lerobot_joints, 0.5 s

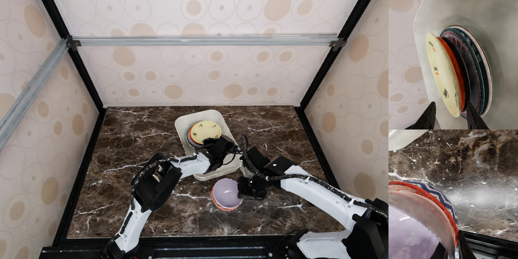R joints 37 77 55 -57 -13 40, 185 -121 112, 2 30 -95, -5 -95 -30, 13. L joints -47 125 85 -5 -41 57, 448 -18 87, 84 5 -54, -53 -4 -84, 37. Camera -116 67 894, 62 -2 -78, -2 -100 1
{"right_j1.pos": 37.5, "right_j2.pos": 77.0, "right_j3.pos": 54.9, "right_j4.pos": -56.6, "right_j5.pos": -13.3, "right_j6.pos": 40.4, "right_grip.pos": 14, "left_j1.pos": -46.8, "left_j2.pos": 125.1, "left_j3.pos": 84.9, "left_j4.pos": -4.7, "left_j5.pos": -40.7, "left_j6.pos": 56.8, "left_grip.pos": 40}

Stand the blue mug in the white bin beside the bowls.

{"right_j1.pos": 37.5, "right_j2.pos": 77.0, "right_j3.pos": 54.9, "right_j4.pos": -56.6, "right_j5.pos": -13.3, "right_j6.pos": 40.4, "right_grip.pos": 0, "left_j1.pos": -45.5, "left_j2.pos": 109.9, "left_j3.pos": 77.8, "left_j4.pos": -17.6, "left_j5.pos": -33.1, "left_j6.pos": 38.5, "left_grip.pos": 41}
